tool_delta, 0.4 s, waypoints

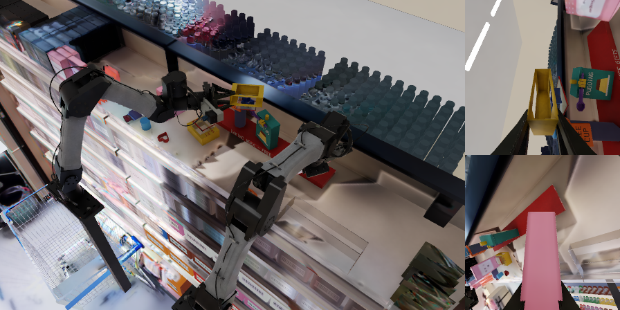R 221 844 703, 1 88 48, 28 46 -84, 24. L -3 777 918, 99 3 13, -1 99 -15, 36. Camera 1023, 0 75 66, 100 0 0

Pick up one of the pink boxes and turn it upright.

R444471542499465534476 L494512505498499499464
